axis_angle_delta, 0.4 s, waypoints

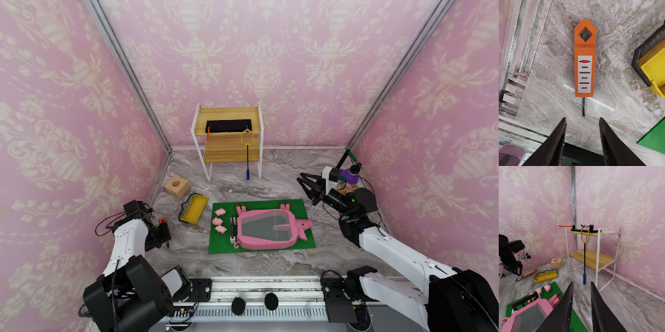R 308 -125 291, 61 78 12, 79 -62 -1, 25. L 162 419 62, 10 6 -99, 48 -88 0, 46. Camera -51 64 797, 63 0 -77, 0 -100 0

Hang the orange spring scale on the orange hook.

right position: 0.0 0.0 0.0; rotation: 0.42 -0.91 -0.03 0.1; gripper: 2.5
left position: 2.9 1.5 0.4; rotation: -0.40 0.89 -0.23 3.8; gripper: 5.0
